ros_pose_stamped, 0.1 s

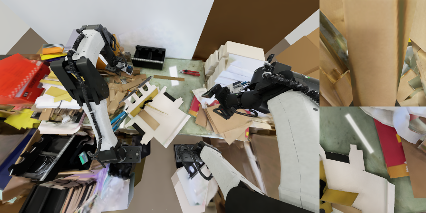R 226 -245 166, 35 28 -89, -60 -66 -44, 93. L 489 249 78, 9 -3 -100, -93 35 -9, 29. Camera 52 -3 547, 38 -1 -92, -1 -100 1
right_pose: {position: {x: 0.2259, y: -0.2450, z: 0.1664}, orientation: {x: -0.905, y: 0.359, z: -0.116, w: 0.198}}
right_gripper: {position: 0.0934}
left_pose: {position: {x: 0.4891, y: 0.2495, z: 0.0780}, orientation: {x: -0.567, y: 0.822, z: -0.035, w: 0.027}}
left_gripper: {position: 0.0295}

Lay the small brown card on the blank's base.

right_pose: {position: {x: 0.2260, y: -0.2450, z: 0.1664}, orientation: {x: -0.905, y: 0.359, z: -0.116, w: 0.198}}
right_gripper: {position: 0.0940}
left_pose: {position: {x: 0.4900, y: 0.2504, z: 0.1219}, orientation: {x: -0.555, y: 0.823, z: -0.070, w: 0.097}}
left_gripper: {position: 0.0238}
